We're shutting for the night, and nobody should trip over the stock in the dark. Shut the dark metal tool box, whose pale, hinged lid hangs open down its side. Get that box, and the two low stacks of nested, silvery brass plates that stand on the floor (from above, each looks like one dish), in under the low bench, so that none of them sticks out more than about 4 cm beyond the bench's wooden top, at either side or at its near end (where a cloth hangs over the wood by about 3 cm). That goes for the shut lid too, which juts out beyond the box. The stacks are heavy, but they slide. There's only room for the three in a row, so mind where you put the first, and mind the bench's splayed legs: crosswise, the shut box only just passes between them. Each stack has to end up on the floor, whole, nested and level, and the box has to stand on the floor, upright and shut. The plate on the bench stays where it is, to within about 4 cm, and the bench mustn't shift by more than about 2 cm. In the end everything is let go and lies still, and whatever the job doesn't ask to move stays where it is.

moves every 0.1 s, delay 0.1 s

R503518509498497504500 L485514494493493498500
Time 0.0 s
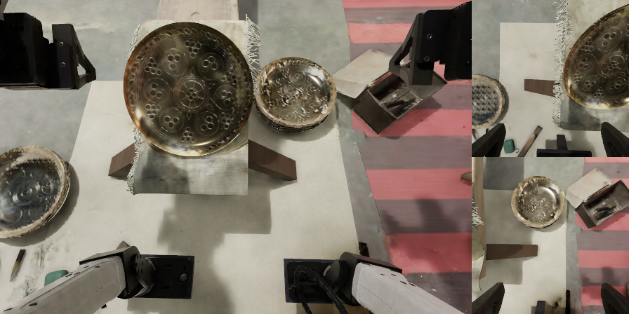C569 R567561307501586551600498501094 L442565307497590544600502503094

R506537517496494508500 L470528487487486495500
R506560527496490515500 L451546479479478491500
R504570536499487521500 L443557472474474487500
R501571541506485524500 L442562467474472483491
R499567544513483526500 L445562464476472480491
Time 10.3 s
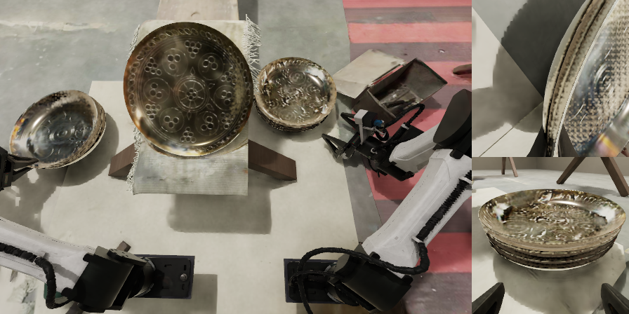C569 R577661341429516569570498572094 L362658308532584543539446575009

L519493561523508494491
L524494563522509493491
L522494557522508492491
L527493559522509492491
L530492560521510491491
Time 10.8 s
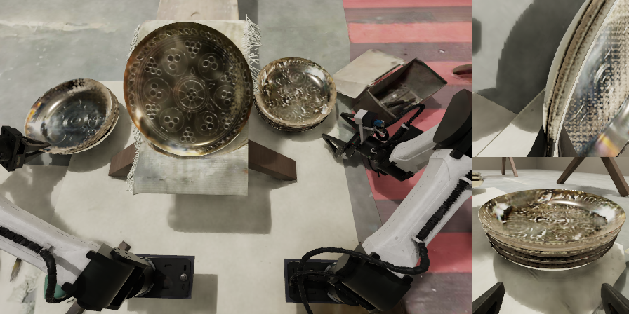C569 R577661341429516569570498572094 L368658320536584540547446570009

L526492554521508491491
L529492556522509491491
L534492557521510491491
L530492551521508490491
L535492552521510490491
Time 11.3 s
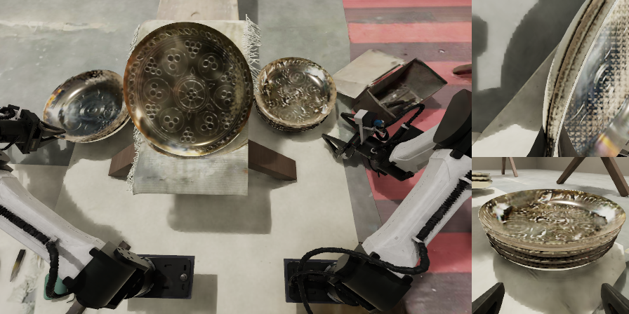C569 R577661341429516569570498572094 L377658331541584535555446564009

L540493552520511489491
L534493546520509489491
L539493546520511488491
L545493545520513488491
L538493540520511488491
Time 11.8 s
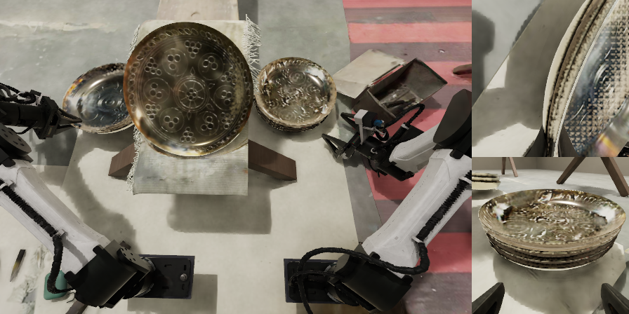C569 R577661341429516569570498572094 L386658339545584530560446559009

L544493538520512488491
L550493537519514487491
L542493533519511487491
L548494529518513486491
L554495526517515485491
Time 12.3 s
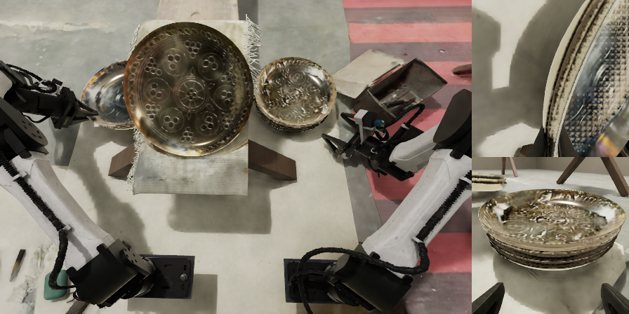C569 R577661341429516569570498572094 L398658346550584523569446549009

L545495523516512485491
L551495518515513484491
L557496513513515483491
L563497507512517483491
L568494504512519483491
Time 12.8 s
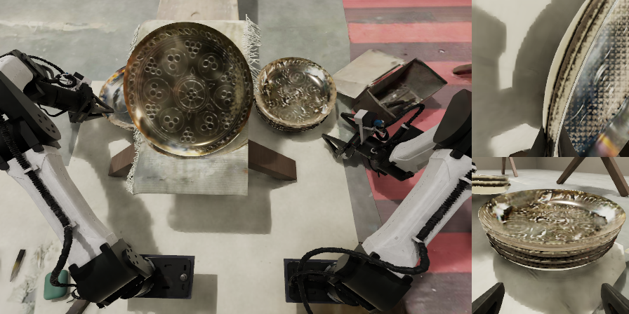C569 R577661341429516569570498572094 L410660347554583515575445536009

L569490501511521483491
L566483500512521485491
L562478497512521485491
L560477489509521485491
L557477484508522485491
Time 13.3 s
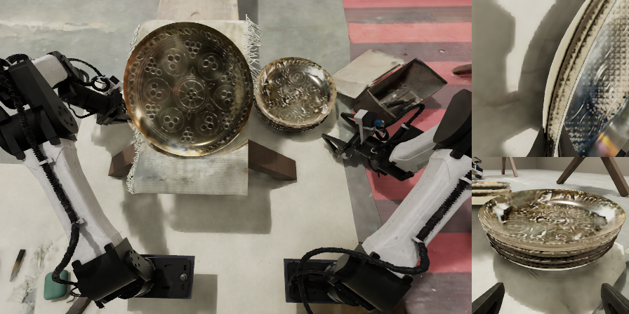C569 R577661341429516569570498572094 L427664344559581501579442518010

L556476479506522485491
L555475473504522485491
L555475469502523485491
L554476465500524484491
L552477460499524484491
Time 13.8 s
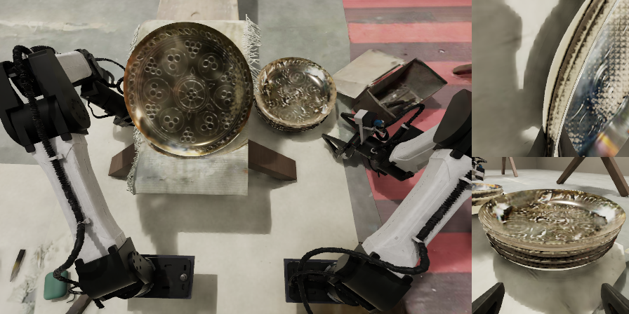C569 R577661341429516569570498572094 L442663338556581485581442489010

L547478455496523484491
L543479449493522485491
L535480450491520486491
L530481450489518486491
L525481453487514487491
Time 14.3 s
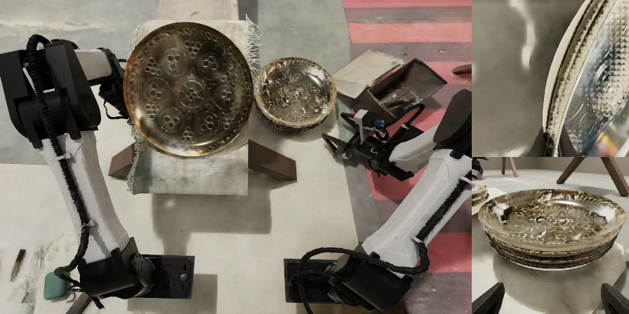C569 R577661341429516569570498572094 L451662331551582474573443463010

L522481453486511487491
L521483456484507488491
L521485458483504488491
L521487460482502488491
L522490460481501487491
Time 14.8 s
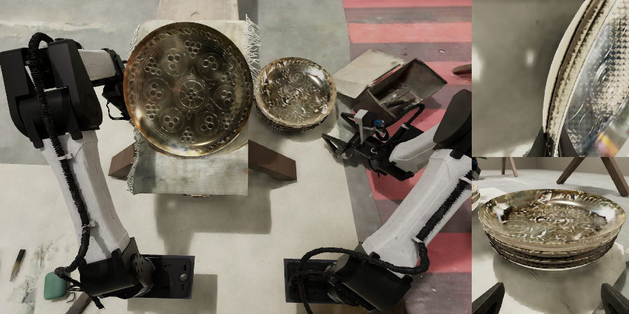C569 R577661341429516569570498572094 L451663330548583473570444455010

L522494458481501487491
L523498457480501487491
L520505461482502490491
L518511464484502491491
L517513466484502492491
L515517469486503494491
L514520472488503496491
L513522473489504497491
L511524475490504498491
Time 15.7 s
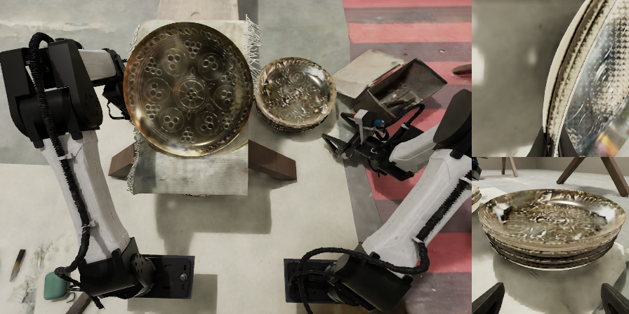C569 R577661341429516569570498572094 L451663331548584474570446453010

L510526476490504499491
L508528477491504500491
L507530478492504501491
L506530479492504501492
L506530478492504501492
